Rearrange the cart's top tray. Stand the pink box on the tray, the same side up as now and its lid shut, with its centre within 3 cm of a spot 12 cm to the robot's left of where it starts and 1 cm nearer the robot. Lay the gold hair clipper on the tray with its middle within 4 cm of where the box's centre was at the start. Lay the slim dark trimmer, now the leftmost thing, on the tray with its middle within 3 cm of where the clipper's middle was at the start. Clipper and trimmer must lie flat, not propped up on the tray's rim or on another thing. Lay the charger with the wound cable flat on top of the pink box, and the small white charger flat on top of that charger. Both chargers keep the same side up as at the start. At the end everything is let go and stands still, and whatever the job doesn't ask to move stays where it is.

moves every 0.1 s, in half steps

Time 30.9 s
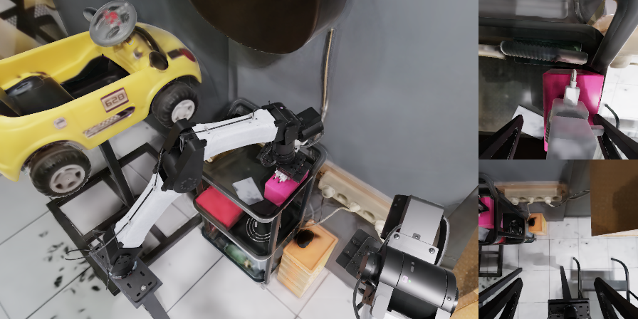C551 R563644304532588534573500432095 L533697397511598518579502439094

L514524482493504500500
L509522486494504502500
L503520493
L499516498
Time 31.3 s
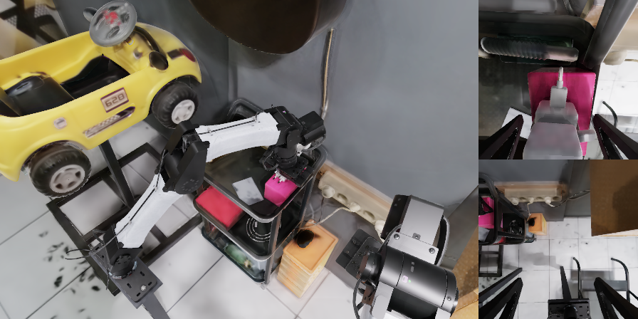C551 R563644304532588534573500432095 L535699394512598515578500437094

L497506502
L498498504
L498498504
L498498504
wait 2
L500498500501500502461
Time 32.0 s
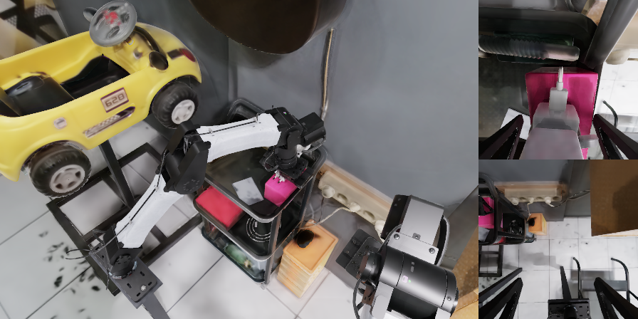C551 R563644304532588534573500432095 L535700394512598515577500437085

L500496500501500502461
L498498501503498500479
L497498502503498500486
L497498502503498500486
L497498502503498500486
L495480504
L495462504
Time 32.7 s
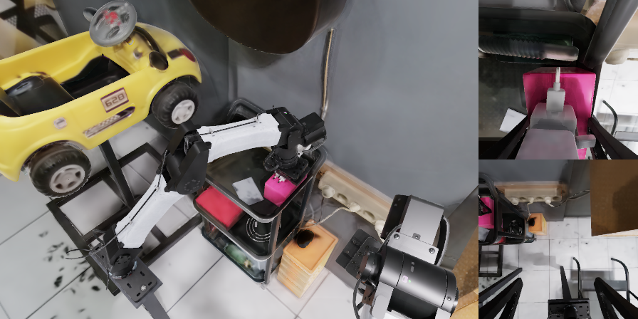C551 R563644304532588534573500432095 L535700394511598514577501437070

L502444506504500495490
L514430509507500490490
L516442508506500488490
L512458506506500491490
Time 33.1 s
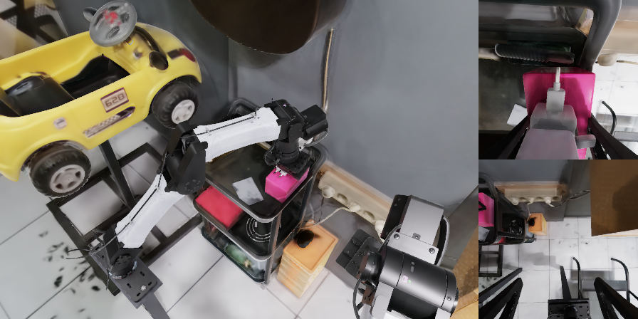C551 R563644304532588534573500432095 L536694395512598516578501437070

L500492500500500497490
L495510496498500504490
L498508497
hold
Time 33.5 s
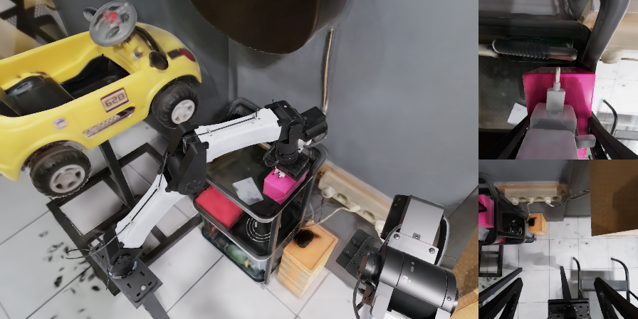C551 R563644304532588534573500432095 L534695394510598515578502437070

L503496500
L504490502
L505490504
L506490501
L506490501
L504490502
L504490502
L504490502
L504490502
L504490502
L503490500
L503492500
L503492500
L501492502
L501492502
L500492500
L502492499
L500492500
L500492500
L500492500
L500492500
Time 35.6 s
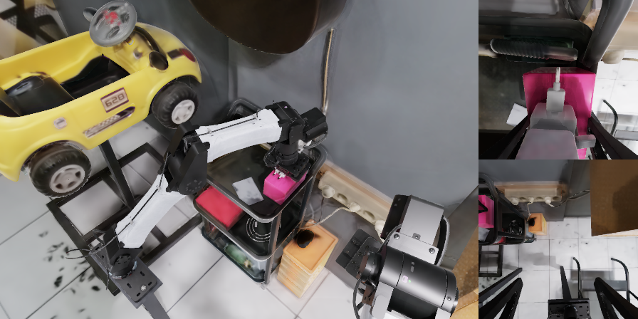C551 R563644304532588534573500432095 L535696394510598515578502437070

L500494500
L500494500
hold
hold
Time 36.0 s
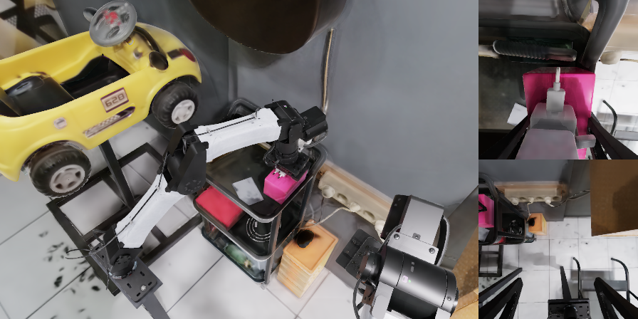C551 R563644304532588534573500432095 L535695394511598516578501437070

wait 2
L492502513500500497490
L481500526499502496490
L457504546500504497490
L435508567500506497490
L417514580500508500490
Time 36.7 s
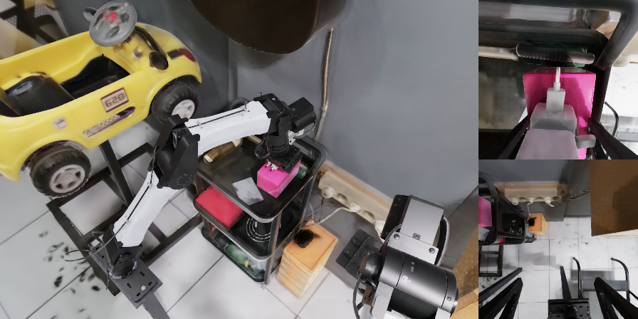C551 R563644304532588534573500432095 L527693402512598517578501438070

L412516580500510500490
L422522573499514498490
L429526566499516498490
L458542538499514498490
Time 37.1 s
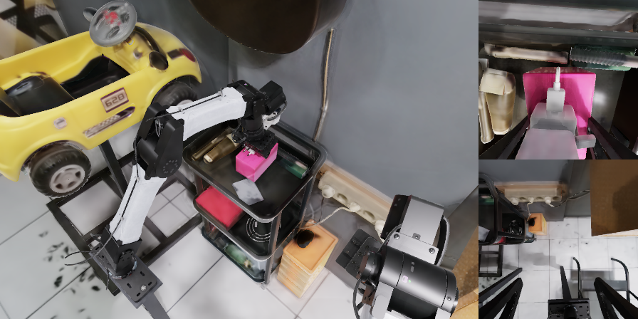C551 R563644304532588534573500432095 L512694416512598518578502438070

L482554513497514500490
L506546488496512501490
L523530474494512499490
L522520476494510499490
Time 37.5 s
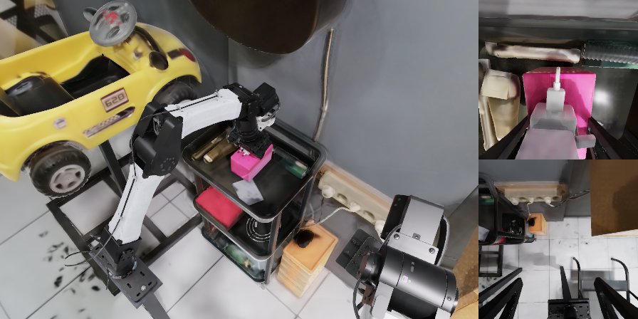C551 R563644304532588534573500432095 L511698416511598517577503436070

L514522482494508499490
L507522490496506501490
L504522492496504501490
L503522493496504501490
L503522493496504501490
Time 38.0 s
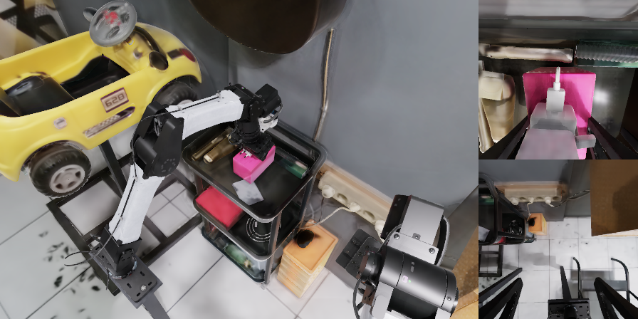C551 R563644304532588534573500432095 L512698415512598517576502435070

L503520493496504501517
L500518493494504502517
L500516493495502504513
L497516492495502504500
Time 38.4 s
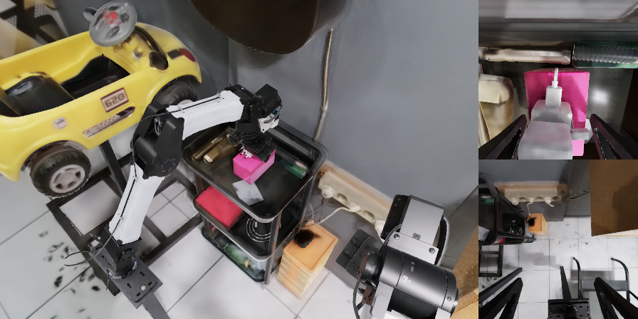C551 R563644304532588534573500432095 L513698415514598517575501434086

L495516494495500504500
L495516494495500504500
L495516494495500504500
L495516494496500505500
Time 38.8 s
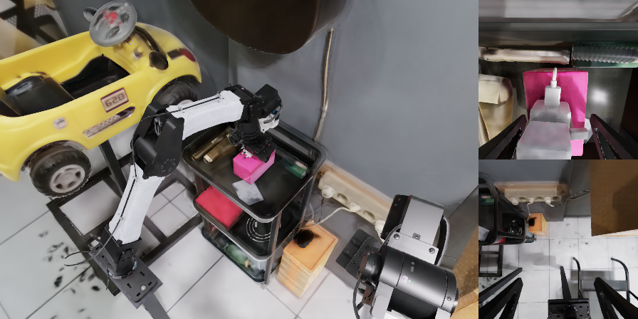C551 R563644304532588534573500432095 L513698415514598516575501434086

L494514495496500505500
L495514496
L495512496
L496510498
hold
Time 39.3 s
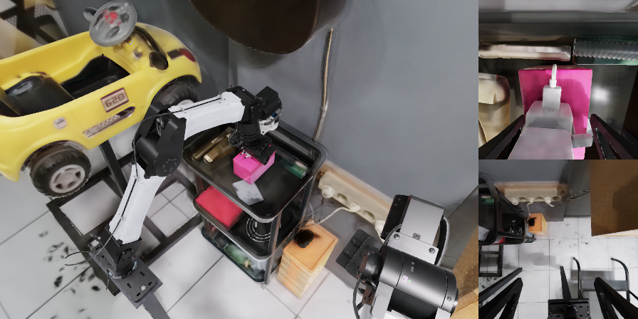C551 R563644304532588534573500432095 L512700414512598515575501434086

hold
hold
L495480496498500501500
L493460493497500502500
L488414494505500496500
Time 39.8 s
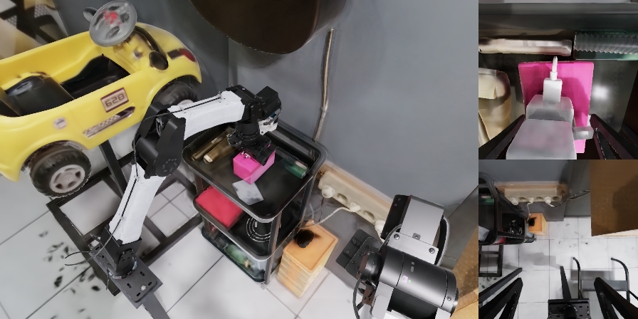C551 R563644304532588534573500432095 L511698413510599513575501434086

L489374498515500487500
L470346499522502476500
L455318506531502468500
L429354541528504470500
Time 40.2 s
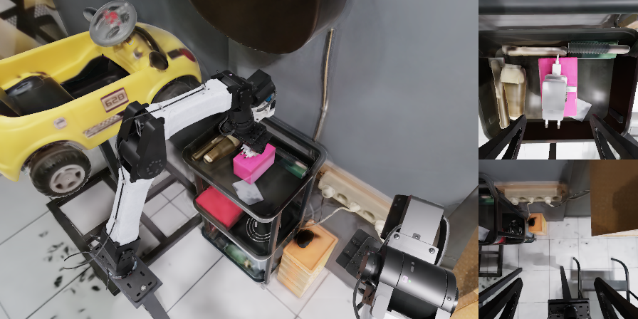C551 R563644304532588534573500432095 L507680412519596521573500432086

L410410580522506476500
L425508601515504487486
L450578595511506495486
L481606570508510497493
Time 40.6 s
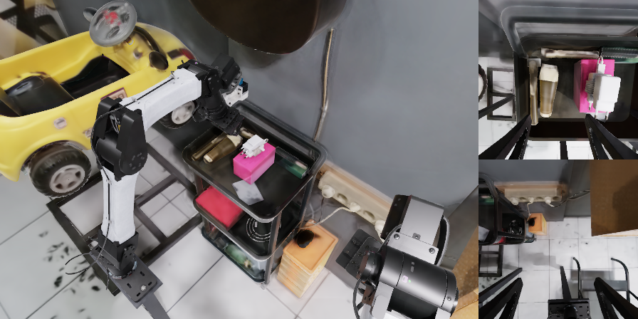C551 R563644304532588534573500432095 L491682425521595525575501434073

L504612561506512495500
L504590546506508495500
L497564537505506496500
L498522531508502494500
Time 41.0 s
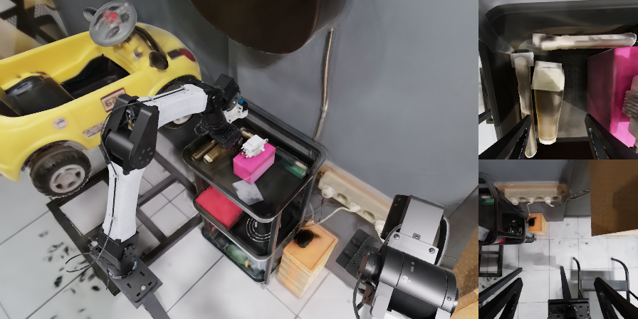C551 R563644304532588534573500432095 L490700428519596520572501431072

L505498528509502491500
L508488521507500493500
L507490517505500494500
L504490516505500494500
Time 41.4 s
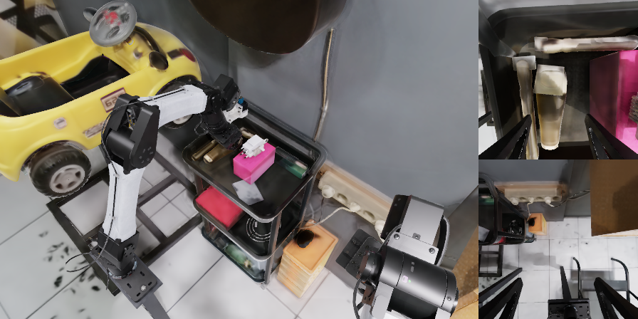C551 R563644304532588534573500432095 L490700429520596522571501430072

L504490516505500494500
L503490515505500494500
L503492510
L504492505
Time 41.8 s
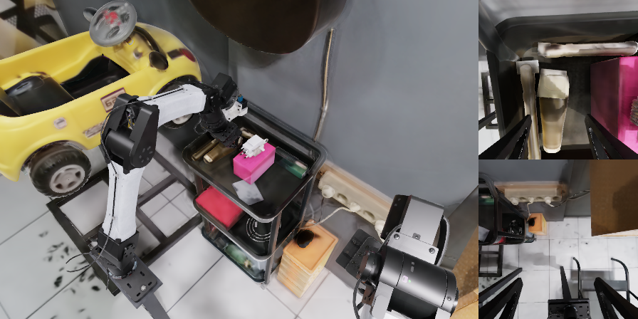C551 R563644304532588534573500432095 L491700431522595523572501430072

L504494502
L503494500
L500496500
L500496500
L500496500
L500496500
L500496500
hold
L500496500
L500496500
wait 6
L502518503502498499500
L507540507505498496500
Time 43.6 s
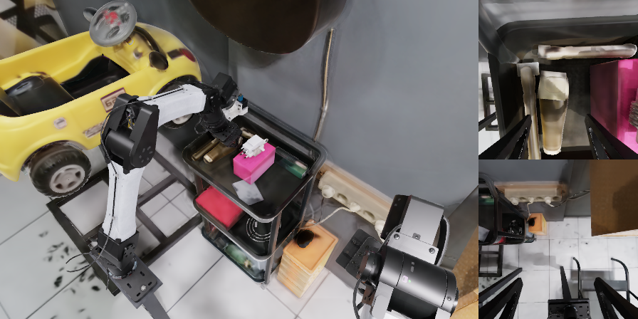C551 R563644304532588534573500432095 L491700431523594524571501430072

L503552500502498499500
L497556492497498502500
L499540496
L500532497
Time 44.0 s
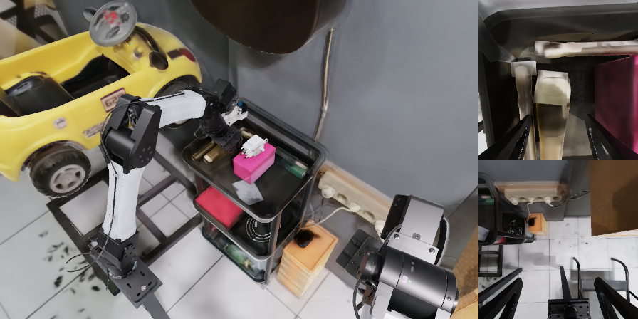C551 R563644304532588534573500432095 L491704431524594525571501430072

L498528497
L496530495495498504500
L495530494495498504500
L495528494495498504500
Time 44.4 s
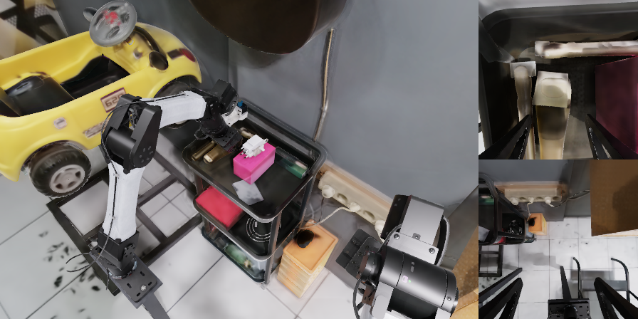C551 R563644304532588534573500432095 L491705431524594526572501430072

L496522495495498504500
L499512498
L505502496
L510496493
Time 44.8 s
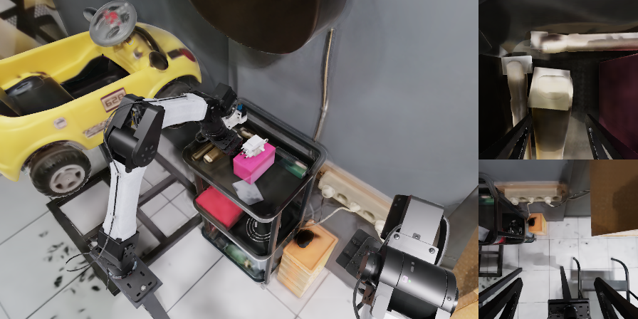C551 R563644304532588534573500432095 L491708430522595523572500431072

L515496487503500500490
L520496480503500500490
L517496483500500500489
L514490485499502498494
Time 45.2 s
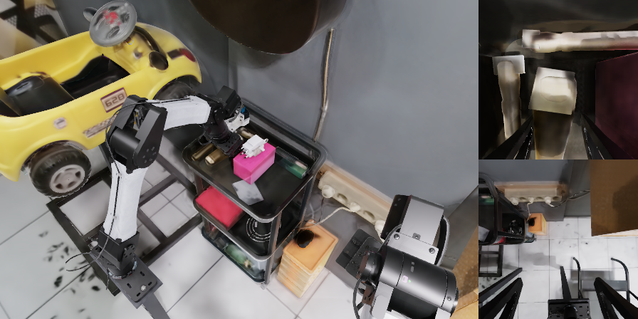C551 R563644304532588534573500432095 L493709429521595524573501431059

L502488496
L494488505
L494488505
L498488501
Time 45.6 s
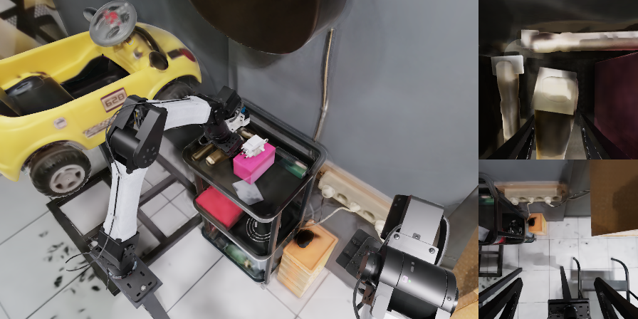C551 R563644304532588534573500432095 L493709429521595524573501431058

L500488500
L500488500
L500488500
L501488502
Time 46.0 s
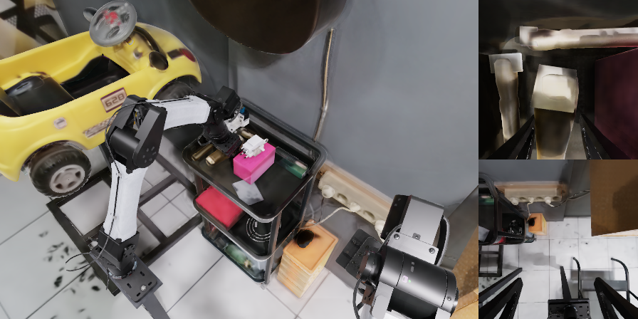C551 R563644304532588534573500432095 L492709428522595523572500431058

L502488503
L504488505
L502490503
L502492503
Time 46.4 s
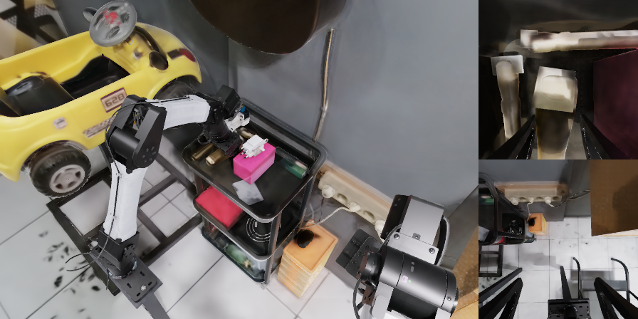C551 R563644304532588534573500432095 L492709429522595523572500430058

L501494502
L501494502
L501494502
L501494502
L501494502
L500496500
L500496500
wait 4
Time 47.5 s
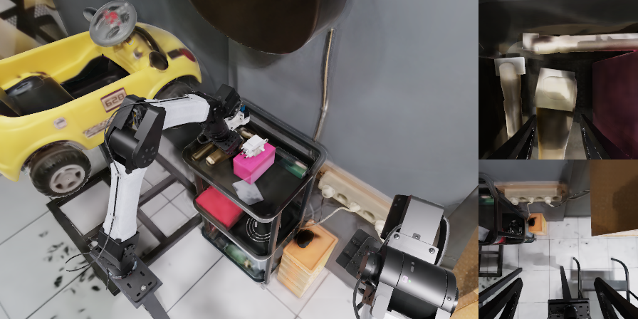C551 R563644304532588534573500432095 L493708429523595523572500430058

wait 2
L500524500498512501508
L500546500496524501508
L497550500497522502505
L493556497495516504500
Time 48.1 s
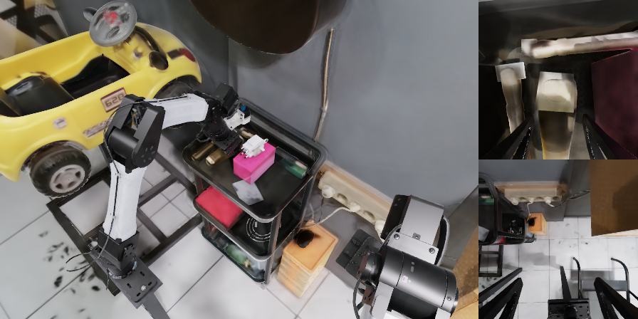C551 R563644304532588534573500432095 L493708430525594523567501426065

L494544492495508504500
L495530489495506504500
L496526491495504504500
L496524491
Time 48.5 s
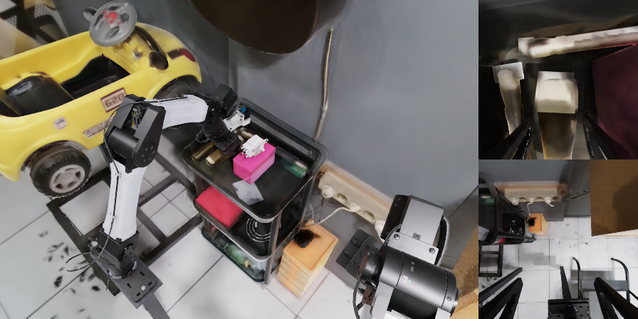C551 R563644304532588534573500432095 L492709430525594523565501424065

L496524491
L496526491
L496526491
L496524491
L497522492
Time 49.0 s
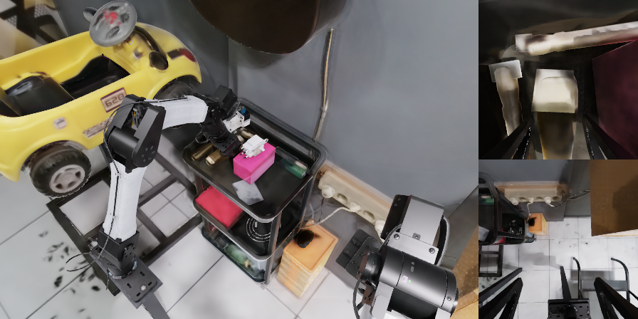C551 R563644304532588534573500432095 L492710429525594523565501424065

L499518496
L500516497497500500467
L500516497497500500467
L499514498497500500483
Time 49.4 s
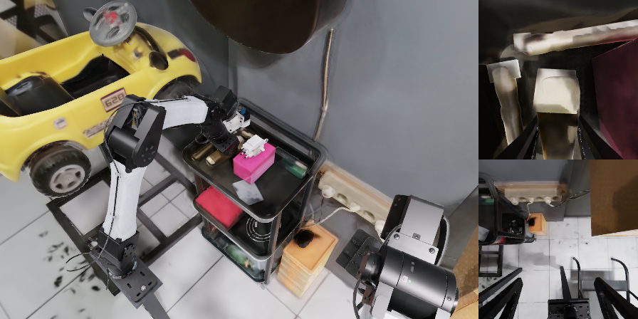C551 R563644304532588534573500432095 L492710429525594522564501423048

L499514496497500500486
L499514496497500500486
L499512496497500500486
L493494487492500503490
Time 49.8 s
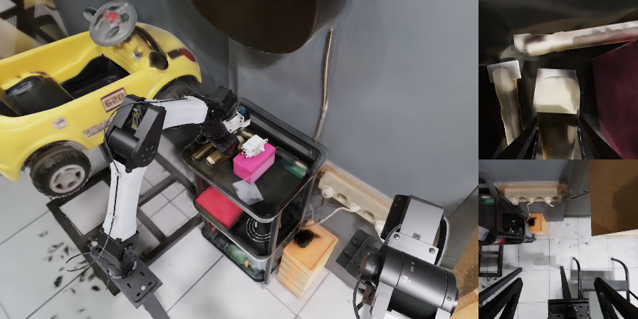C551 R563644304532588534573500432095 L492710429525594523564501423048

L486474478487500507490
L482428468486500508490
L482384461487498509490
L488338467492498506490
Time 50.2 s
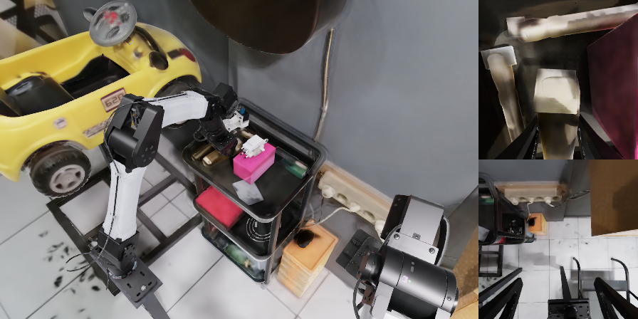C551 R563644304532588534573500432095 L490705425520597514564498423048

L493300470
L499280471509492499490
L500274463513488498490
L539318438516476498490
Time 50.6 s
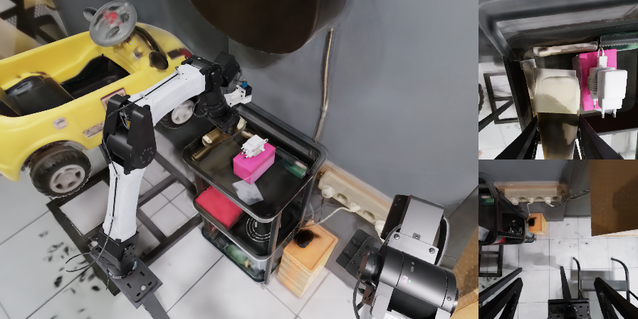C551 R563644304532588534573500432095 L493679425521596518566499425048

L568362417516466498490
L586412394512460499490
L591432390510456497490
L568440419510458493490
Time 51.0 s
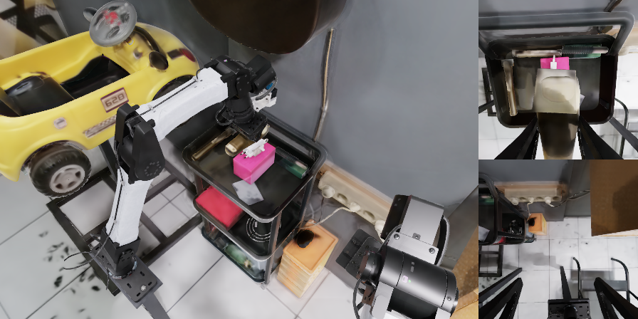C551 R563644304532588534573500432095 L510670407518596521573501431048

L546444447509462491490
L517456483507470493490
L495466506508474497490
L488468511510482497490
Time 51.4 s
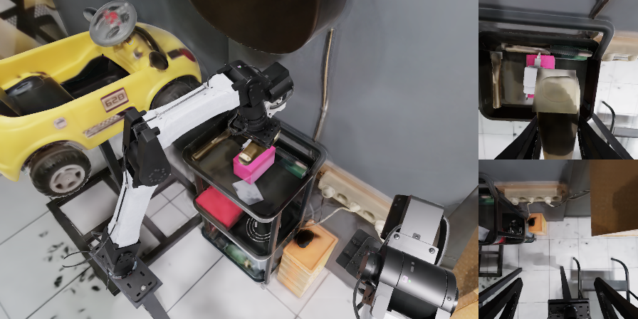C551 R563644304532588534573500432095 L516668401518596521579499439048

L489464513512488496490
L491462511512492496490
L493462510512494496490
L494462509512494496490
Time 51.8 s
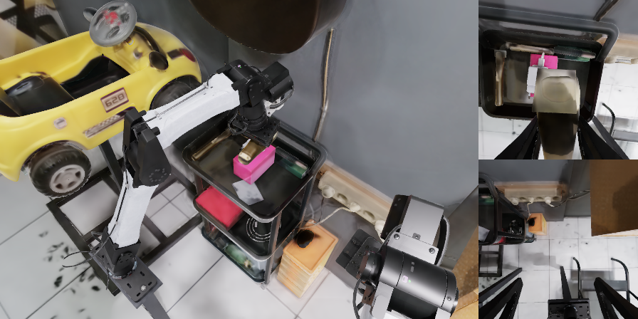C551 R563644304532588534573500432095 L515667402516596524581500442048

L496468505509496496490
L496476501505498496490
L494482499
L498482497
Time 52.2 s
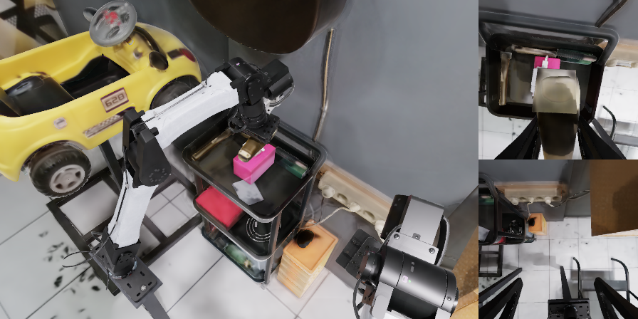C551 R563644304532588534573500432095 L515666403516595526582502443048

L500484497
L500488497
L500496500
hold
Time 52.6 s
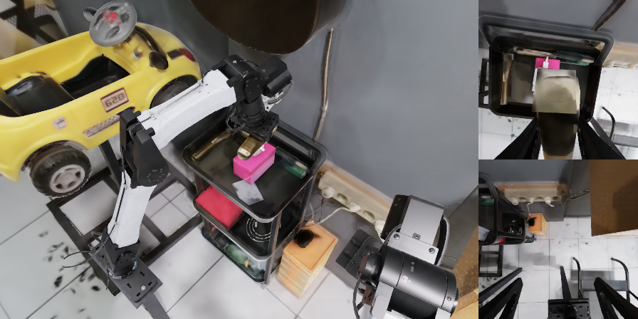C551 R563644304532588534573500432095 L514663402518595527582501443048

L502504499
L502504499
L502506499
L502504499
L502504499
L502504499
L502504499
L502504499
L500504500
L500504500
L521524505505498496490
L541542510507496493490
L561584510509490491490
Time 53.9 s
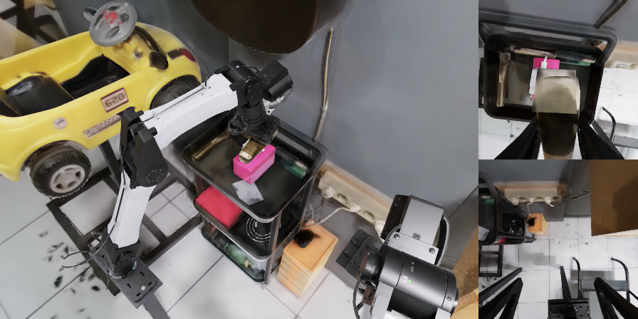C551 R563644304532588534573500432095 L516668403518595527583501444048

L581610506510484490490
L589638500509480491490
L592654501507476493490
L580662504504476495490
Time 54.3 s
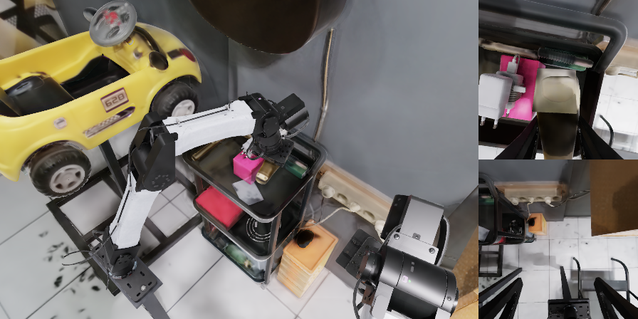C551 R563644304532588534573500432095 L527688399518594529586499449048

L563664506502476499490
L534636505501480502490
L512610503501484504490
L501568504502488503490
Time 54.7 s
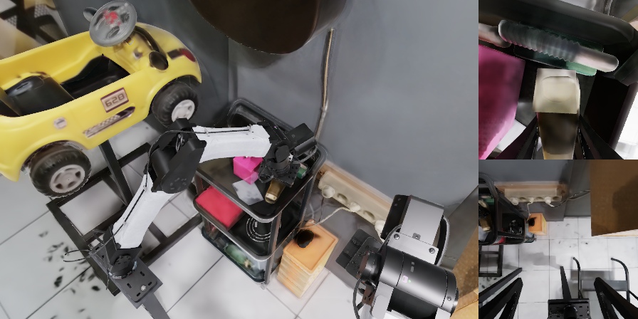C551 R563644304532588534573500432095 L532707398515595528589499455048

L499542508504492502490
L500528507505494504490
L497526507504496505490
L495526504503496508490
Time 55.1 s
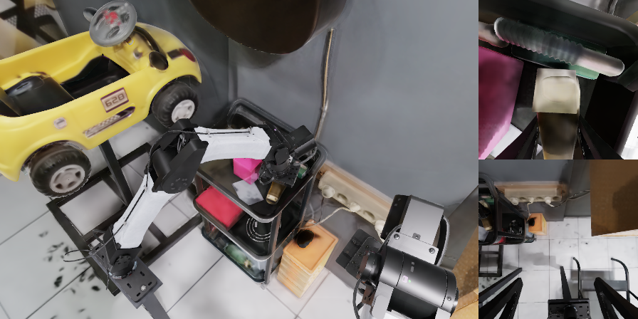C551 R563644304532588534573500432095 L533708398516594529590498457048

L495526504503496508490
L494526502500498507490
L496518501
L497512502500500503514
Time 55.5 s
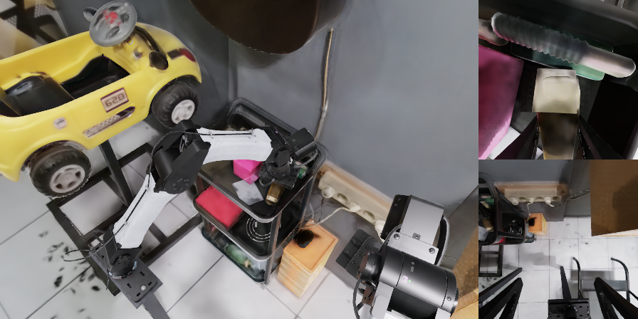C551 R563644304532588534573500432095 L532710398514594530591500458049

L497510502500500503511
L496510501500500503508
L496506498
L496502498
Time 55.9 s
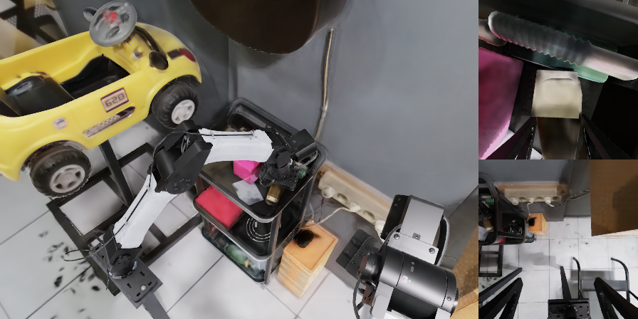C551 R563644304532588534573500432095 L532711399513594531591501458059

L496502498
L498500497
L498500497
L498500497
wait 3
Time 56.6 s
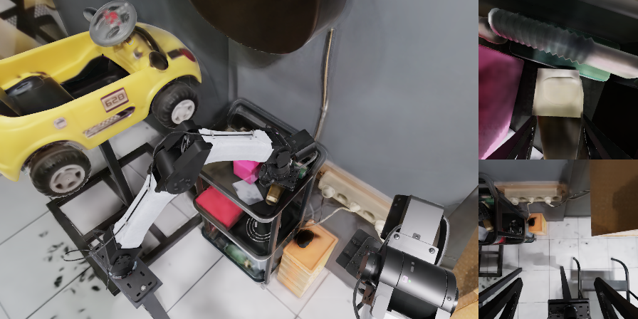C551 R563644304532588534573500432095 L532711399512594531591502458059

L494480495497500502500
L490460493496498505500
L468422496498500504500
L443392499500504503500
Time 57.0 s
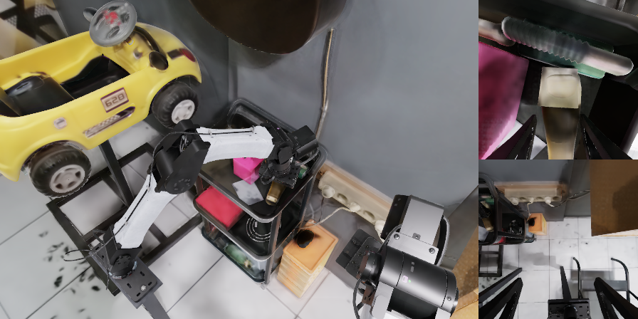C551 R563644304532588534573500432095 L531707398510595529590504457059

L412368501502506503500
L394344507506510498500
L381350516508512497500
L376370520507516500500
